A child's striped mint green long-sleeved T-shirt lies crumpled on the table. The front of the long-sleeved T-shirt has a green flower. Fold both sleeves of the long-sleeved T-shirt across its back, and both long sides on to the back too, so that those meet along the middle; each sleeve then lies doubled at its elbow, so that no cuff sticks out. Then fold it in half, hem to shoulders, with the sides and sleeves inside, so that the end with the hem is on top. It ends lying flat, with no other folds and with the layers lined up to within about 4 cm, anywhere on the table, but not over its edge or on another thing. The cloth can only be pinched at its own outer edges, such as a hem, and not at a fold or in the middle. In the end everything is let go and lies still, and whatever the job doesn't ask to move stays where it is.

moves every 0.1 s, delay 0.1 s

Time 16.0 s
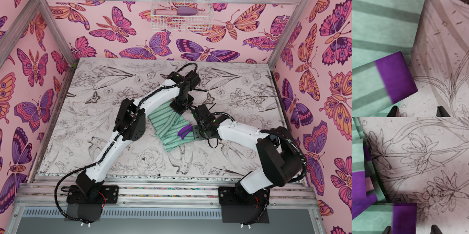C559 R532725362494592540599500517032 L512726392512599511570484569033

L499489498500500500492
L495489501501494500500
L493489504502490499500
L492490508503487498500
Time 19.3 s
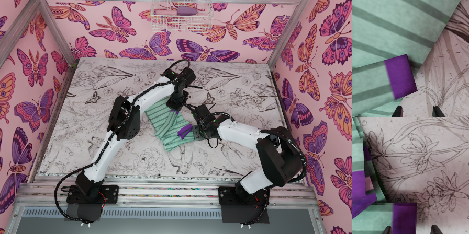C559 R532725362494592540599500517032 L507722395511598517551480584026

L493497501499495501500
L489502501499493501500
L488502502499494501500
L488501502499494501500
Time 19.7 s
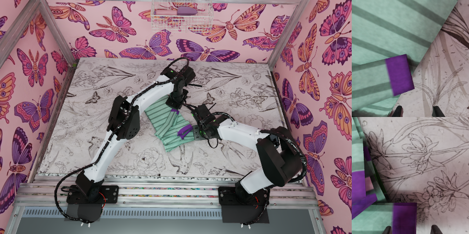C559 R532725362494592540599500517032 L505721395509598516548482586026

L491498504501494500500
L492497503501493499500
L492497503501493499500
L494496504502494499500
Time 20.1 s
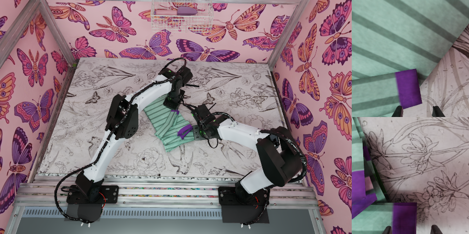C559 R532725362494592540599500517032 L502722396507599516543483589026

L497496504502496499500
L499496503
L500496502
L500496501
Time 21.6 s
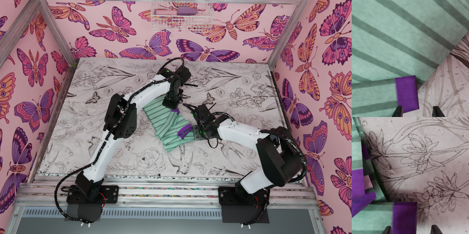C559 R532725362494592540599500517032 L501722397508598517539481590026

L503508500
L504508500
L503510499
L503508499
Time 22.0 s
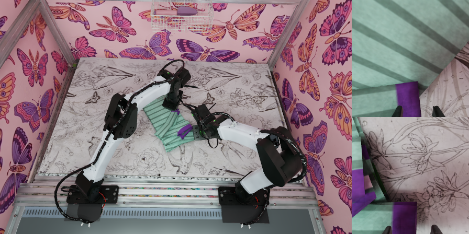C559 R532725362494592540599500517032 L501725397507598517539481590026

L504505499
L504503500
L503502499
L503502499
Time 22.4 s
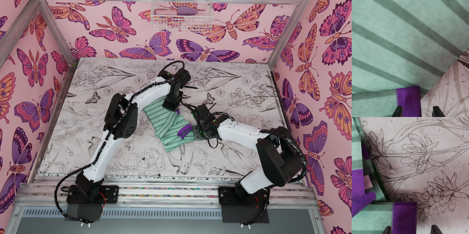C559 R532725362494592540599500517032 L501726397508598518539481590026

L503503499
L503503499
L502503499
L501502499
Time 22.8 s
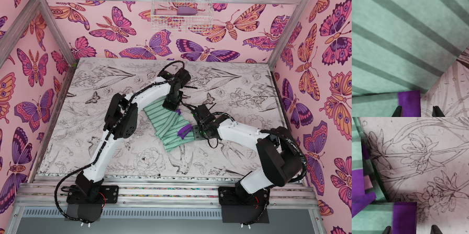C559 R532725362494592540599500517032 L501726397508598518539480590026

L501502500
L501502500
L500502500
L500502500
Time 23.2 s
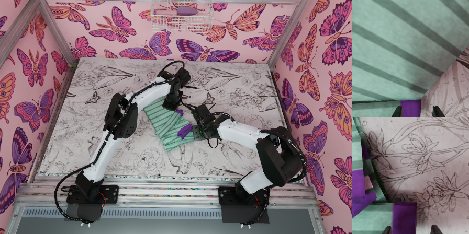C559 R532725362494592540599500517032 L501726397508598518539480590026

L500502500
L501502500
L500502500
L500502500
L500502500
R500500500500500500468 L501503499500499500475
R500500500500500500468 L503505499500499500475
R500500500500500500487 L502505499499499500492
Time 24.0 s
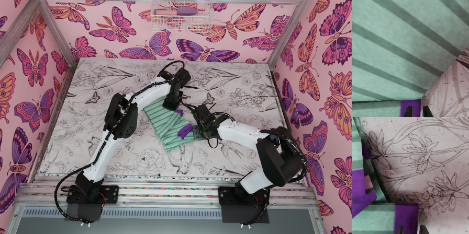C559 R532725362494592540599500517010 L501726397508598518538480590000

R500500500500500500490 L502505498
R500500500500500500490 L502505498
R500500500500500500490 L501505498
L501505498
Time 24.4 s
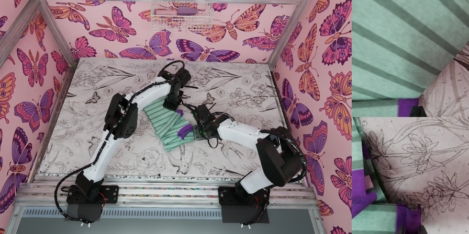C559 R532725362494592540599500517010 L502725398508598519537480590000

L501505497
L500503497
L500501497
hold
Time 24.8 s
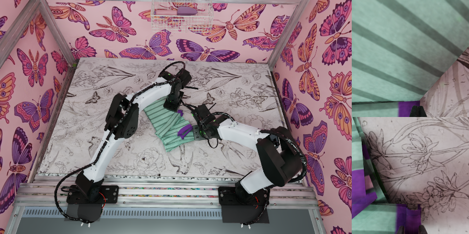C559 R532725362494592540599500517010 L502727397508598518538480591000

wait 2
L503498498500507500523
L507497497500511500523
L508496497500513500516
L510496497500513499500
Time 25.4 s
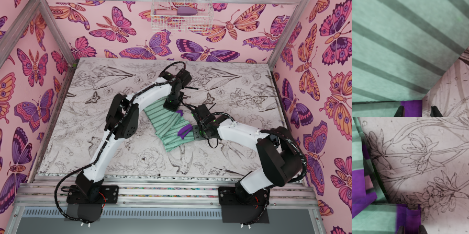C559 R532725362494592540599500517010 L503726397508598517542481588023

L511498496500512499500
L509501496499510500500
L509503496499508500500
L509504497500505500500
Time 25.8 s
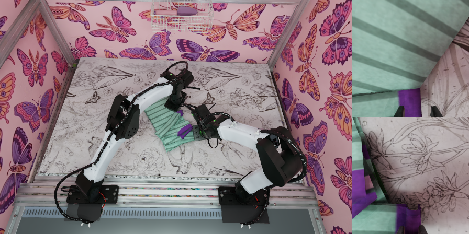C559 R532725362494592540599500517010 L505726396510598517549481585023

L506503497500504500500
L504501499500503499500
L502501500
hold
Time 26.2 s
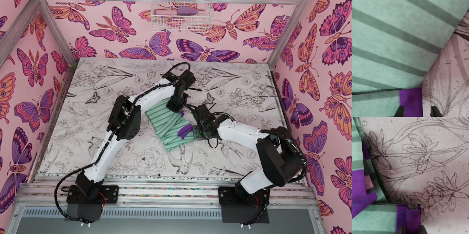C559 R532725362494592540599500517010 L506726395510598517551481584023

hold
hold
hold
hold
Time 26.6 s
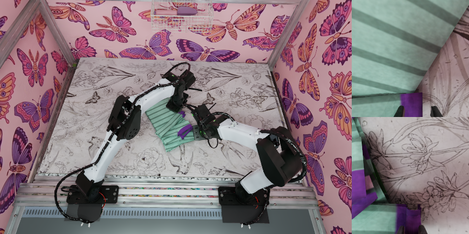C559 R532725362494592540599500517010 L507726395510598516552481583023

hold
hold
hold
hold
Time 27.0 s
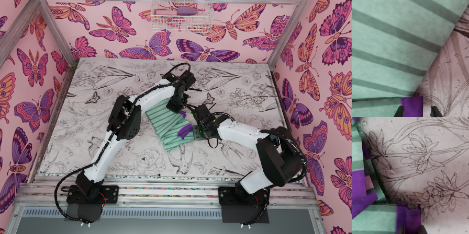C559 R532725362494592540599500517010 L507727395511598516553481583023

hold
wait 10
L500491500
L500483500
L504481499500504500500
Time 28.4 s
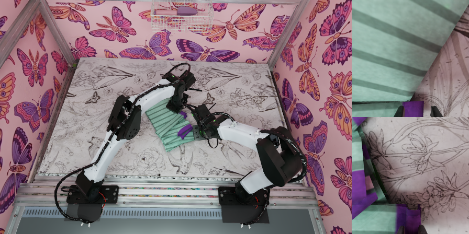C559 R532725362494592540599500517010 L507726395511598516553481583023

L508483498500507500500
L508491496499509501500
L505502493498508502500
L506510491497508503500
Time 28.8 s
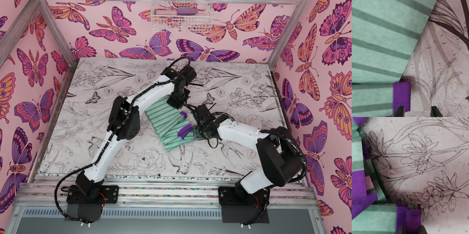C559 R532725362494592540599500517010 L509719396513597518556477580023

L507512491497509503500
L509512492497510502500
L510511493498510501500
L508508496499507501500
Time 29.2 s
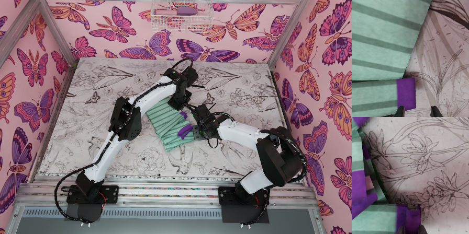C559 R532725362494592540599500517010 L510720393513598515563480575023

L505506497499505501500
L504506498499503501500
L503506499
L503506499
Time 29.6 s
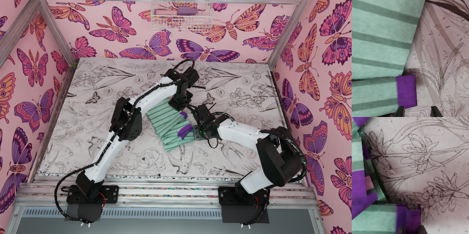C559 R532725362494592540599500517010 L511720393513598515565480573023

L503507499
L502506499
L501504498
hold
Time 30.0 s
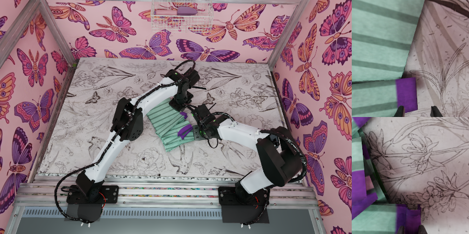C559 R532725362494592540599500517010 L511722393513598514566481573023

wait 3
L502502499500501499500
L504505497500502499500
L505507496500503500500
L505507496501503500500
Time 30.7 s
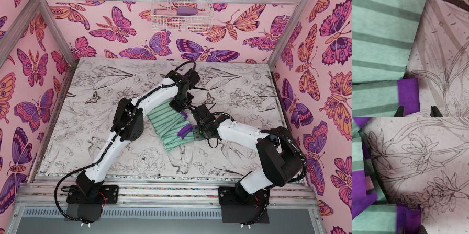C559 R532725362494592540599500517010 L512724392512598512567482572023

L505506499
L502508500
L501506502
L501503503
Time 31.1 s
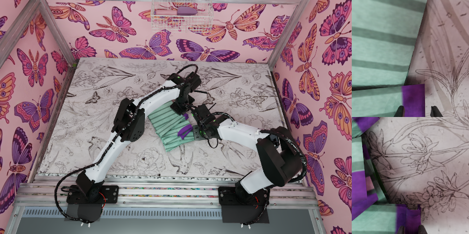C559 R532725362494592540599500517010 L513727390512599512569483571023

L501498503
L501495504
L501495503
L500495502
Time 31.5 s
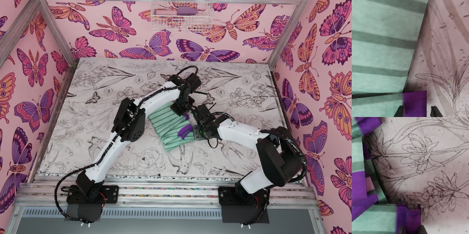C559 R532725362494592540599500517010 L513728391512598512569483571023

L500495502
L500495502
L500493502
L500493502
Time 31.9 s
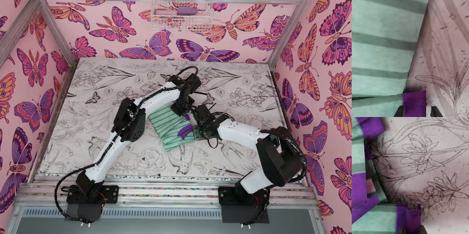C559 R532725362494592540599500517010 L513729391513598512569482570023

L500493502
L499494502
L499495501
L499497501
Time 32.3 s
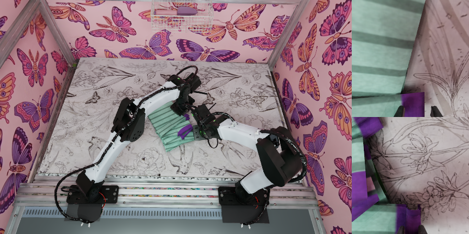C559 R532725362494592540599500517010 L513727391513598513569481570023

hold
hold
hold
hold
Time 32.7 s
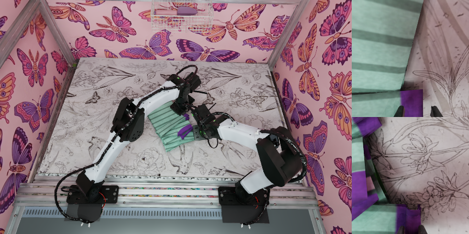C559 R532725362494592540599500517010 L513726391514598513568481570023

hold
L500501500500500500478
L500501500500500500478
L500501500500500500492
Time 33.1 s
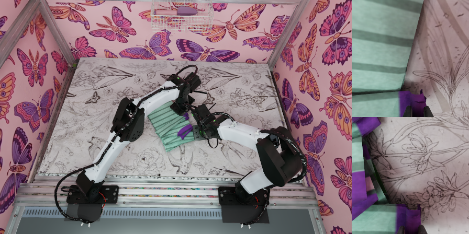C559 R532725362494592540599500517010 L513727391513598513569481570010

L500500500500500500492
L500500500500500500492
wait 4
R500501500500500500514 L501502500500500500514
R500503500500500500506 L502504499500500500508
R500503500 L501504499500500500505
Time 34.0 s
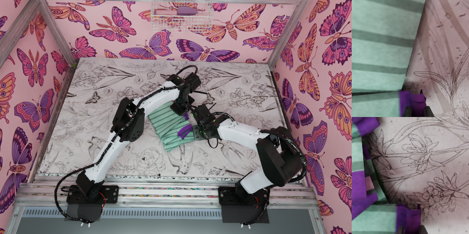C559 R532725362494591540599500517015 L513727391513598513569481570015

R501503500 L501503499
R501503499
R502503499
R502503499
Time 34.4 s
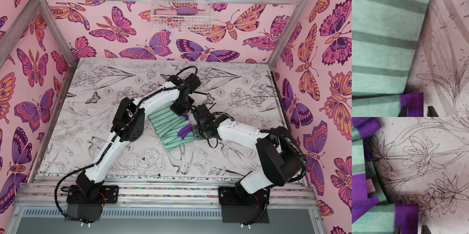C559 R532725362493591540599500517016 L513728390513598513569482570017

R502503498
R502503498
R502502498
hold
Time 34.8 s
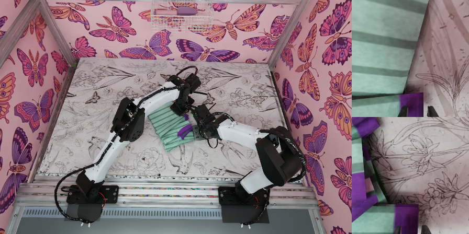C559 R532725362494591540599500517016 L513728390513598513569482570017

hold
hold
hold
R500500500500499499484 L500500501500500500484
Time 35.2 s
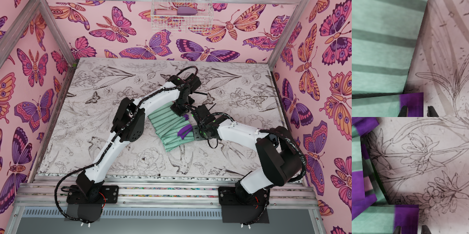C559 R532726362494592540599500517016 L513728390513598513569482570017

R500500500500499500484 L500500501500500500484
R500500500500500500489 L500500501500500500490
R500500500500500500489 L500500501500500500490
R500500500500500500489 L500501500500500500490
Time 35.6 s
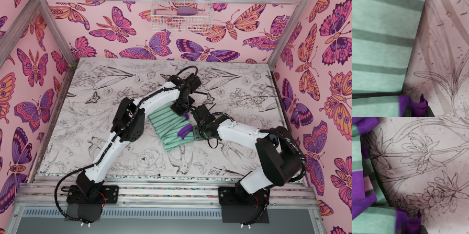C559 R532726362494592540599499517011 L513727391513598513569481570011

hold
L500502500
L499502499
L499502499
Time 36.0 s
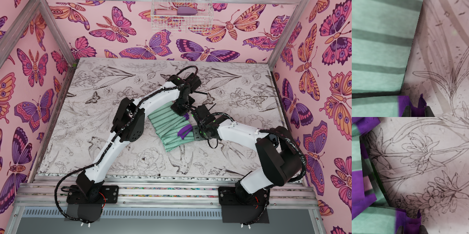C559 R532726362494592540599499517011 L513727391514598514569481570011

L499502499
L499502499
L499502499
L499502499
L499502499
L499502499
L499502499
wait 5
L500500500500500500514
L500500500500500500508
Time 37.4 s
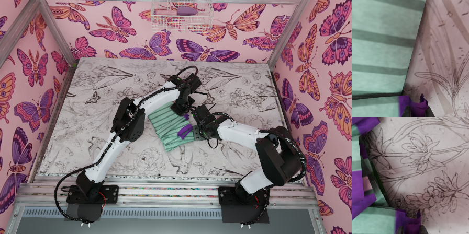C559 R532726362494592540599499517011 L513728390513598513569481570012

L500500500500500500506
hold
hold
hold
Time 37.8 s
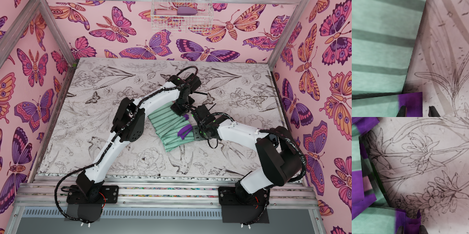C559 R532726362494592540599499517011 L513728390513598513569481570019

hold
L501500499504499505500
L503500498509499510500
L505500497513499514500
L507500497515498515500
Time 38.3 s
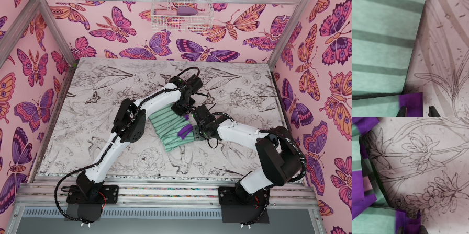C559 R532726362494592540599499517011 L514727390507598520570481568019

L503501500511498512500
L497505504507497508500
L493509505503497506500
L492511504500497504500
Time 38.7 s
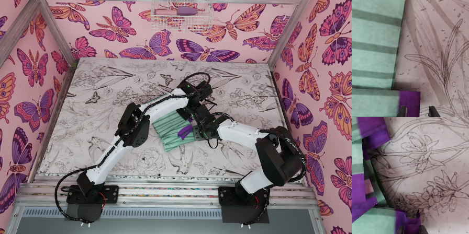C559 R533726362494592540599499517011 L517725388501595530572478566019

L494511502499497503500
L495512501499498503500
L495510501499498503500
L496507501
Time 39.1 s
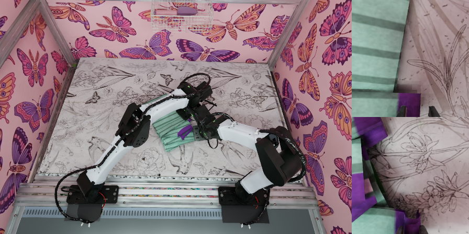C559 R532726362494592540599499517011 L516727389498595530572480567019

L498502501
L499498502
L500497502
hold
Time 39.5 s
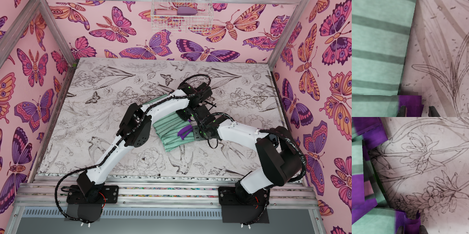C559 R532726362494592540599499517011 L516728389497595530571481568019

hold
hold
hold
hold
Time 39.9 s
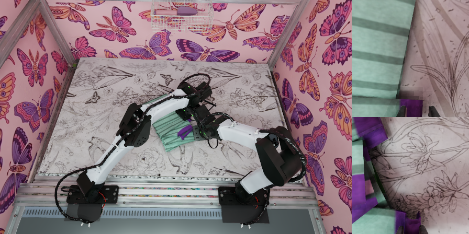C559 R532726362494592540599499517011 L515727389497595530571481568019

L501501499500501500481
L500500499500501500481
L501500500500501500490
L500500500500500500490
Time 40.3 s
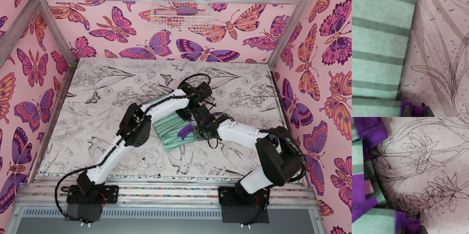C559 R532726362494592540599499517011 L515728389497595530571481568011

L500500500500500500490
hold
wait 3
R503496501500500500505 L497486500503503498505
R506492501 L494471501505505496500
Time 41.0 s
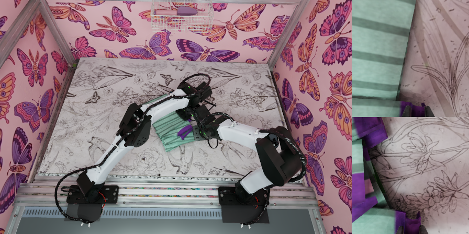C559 R532726362494592540599499517011 L515728389497595530571481568011

R507490501501500500500 L492463501506506495500
R510484502502501500500 L494444506510507491500
R511479503503501501500 L493437508512508489500
R510480503503501501500 L494443506511508490500
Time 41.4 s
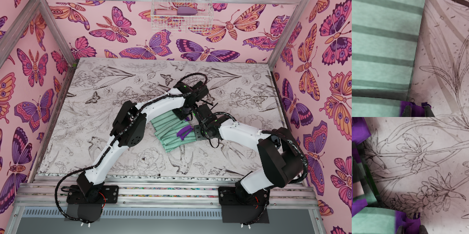C559 R535724362494591541599499516011 L511720388500594534574477563011

R514473507504501501500 L487440505513511489500
R517467511505502500500 L481438504515513488500
R520459515507502501500 L471435502517516486500
R520455516508502501500 L470428505520517483500
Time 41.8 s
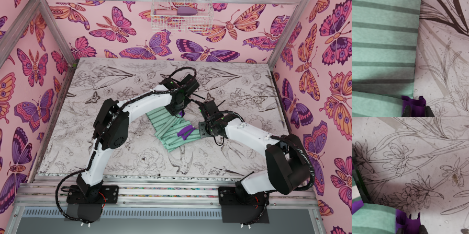C559 R539718364495590543599499514011 L503709388507591540577469555011

R520456514507502501500 L471427506521518482500
R520457513506502500500 L473429505522520482500
R521452515506502500500 L471435504522521483500
R522446516507502500500 L468440503521521484500
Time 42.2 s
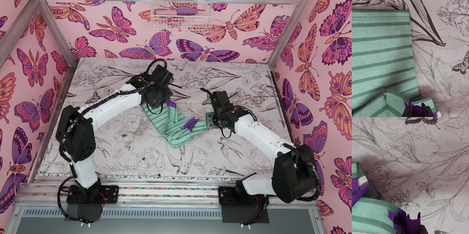C559 R546704370496586551599499510011 L486690388527581552578450538011

R522438518508502500500 L465441504521521485500
R521435517509501500500 L465441504522521485500
R521434516508501501500 L464442503523522485500
R521436515507501501500 L464443500523523485500
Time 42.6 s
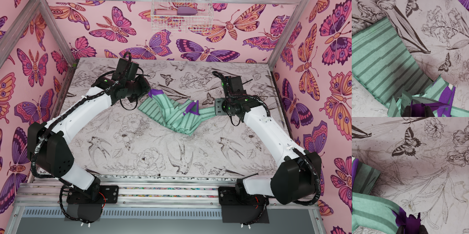C559 R552688377497582558600499507011 L471679391541571558575438524011

R521437515507502500500 L465442499524524486500
R520441515506502500500 L466442496524525486500
R513463508 L485454494520522489500
R507483502 L503464492517518493500
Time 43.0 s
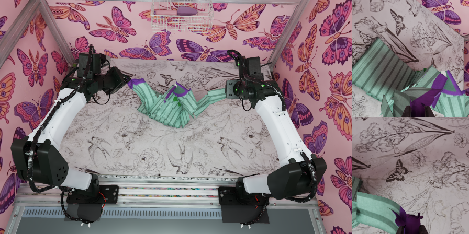C559 R559667384499575566600499503011 L452669394554557562568427508011

R502498496 L517469491514515495500
R501500497 L517472492513512496500
R501497499 L513473494512509497500
R501496500 L511474495512507497500
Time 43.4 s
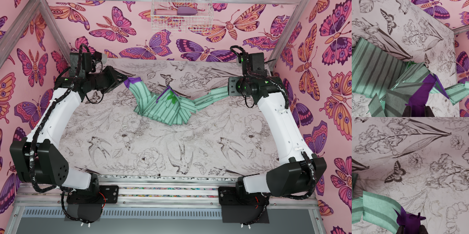C559 R560666383499576565600499504011 L452666393562552559565424498011

R501495500 L509477496510505498500
R500494501 L506484498507503498500
R500495501 L503493500503502499500
R500497501
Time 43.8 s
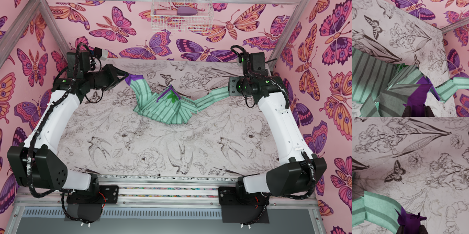C559 R560665383499576565600499504011 L455660391566545560563423489011

L499503501
L499503502
L499503502
L499503502
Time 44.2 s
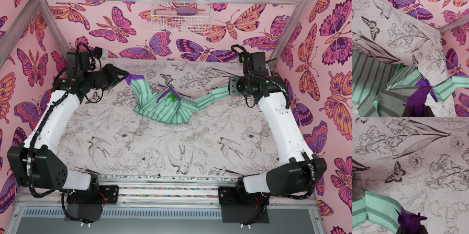C559 R560665384498576565600499503011 L455659391567545560563423487011

L499503502
L499503501
L499502501
hold
